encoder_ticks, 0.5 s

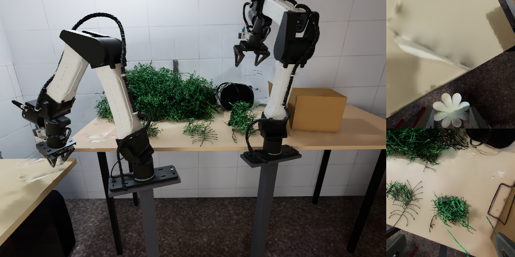R joints -12 76 97 -84 -7 -12, 273 -266 370, 47 3 -88, 3 -100 -1, 94. L joints 55 101 50 -19 7 11, 219 511 67, 30 22 -93, 67 -74 4, 38. Camera -587 265 471, 88 -29 -38, -32 -95 -1
1914,2916,3153,1095,1969,1915,94,2676,3198,2619,1834,2125,2178,38

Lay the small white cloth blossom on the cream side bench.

1914,2916,3153,1095,1969,1915,94,2900,3276,2719,1857,2050,2042,35
